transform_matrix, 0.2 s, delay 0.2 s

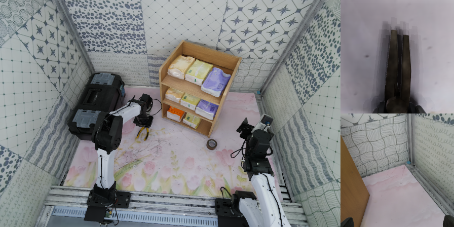R 317 -360 255, 92 -33 -23, -36 -93 -9, 91. L 415 186 16, 12 -4 -99, -18 -98 1, 35. Camera -138 0 959, 57 4 -82, 7 -100 0
right matrix: 0.182 -0.356 0.917 0.317 -0.167 -0.930 -0.328 -0.360 0.969 -0.094 -0.228 0.255; gripper: 0.091
left matrix: 0.976 -0.179 0.125 0.415 -0.176 -0.984 -0.038 0.186 0.130 0.015 -0.991 0.016; gripper: 0.035

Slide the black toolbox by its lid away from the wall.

right matrix: 0.181 -0.356 0.917 0.317 -0.167 -0.930 -0.328 -0.360 0.969 -0.094 -0.228 0.256
left matrix: 0.971 -0.169 0.167 0.424 -0.167 -0.986 -0.025 0.185 0.169 -0.003 -0.986 0.042; gripper: 0.051
